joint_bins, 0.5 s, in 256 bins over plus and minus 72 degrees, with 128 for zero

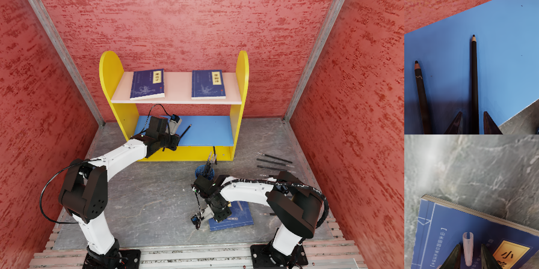R joints 54 96 52 -46 0 -64, 157 -92 23, 0 -1 -100, 89 46 -1, 23. L joints -24 105 77 -14 5 4, 462 81 167, 64 -38 -66, -51 -86 0, 23. Camera -125 -22 855, 66 -2 -75, -3 -100 0

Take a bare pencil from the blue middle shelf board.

128 128 128 128 128 128 63 128 128 128 129 128 128 62
